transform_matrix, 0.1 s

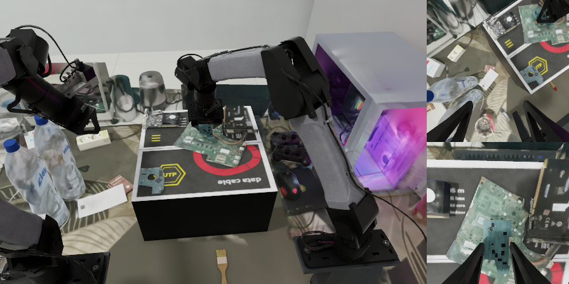R 420 -33 250, 31 -2 -95, 2 -100 3, 44. L 292 274 386, 38 -26 -89, -57 -82 0, 86. Camera -266 8 820, 73 -7 -68, -9 -100 0
right matrix: 0.950 0.020 0.311 0.420 0.027 -0.999 -0.017 -0.033 0.310 0.025 -0.950 0.250; gripper: 0.044
left matrix: 0.729 -0.568 0.381 0.292 -0.505 -0.823 -0.260 0.274 0.462 -0.003 -0.887 0.386; gripper: 0.086

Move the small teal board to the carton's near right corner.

right matrix: 0.942 0.019 0.334 0.399 0.018 -1.000 0.007 -0.049 0.334 0.000 -0.943 0.255; gripper: 0.039
left matrix: 0.729 -0.568 0.381 0.292 -0.505 -0.823 -0.260 0.274 0.461 -0.003 -0.887 0.386
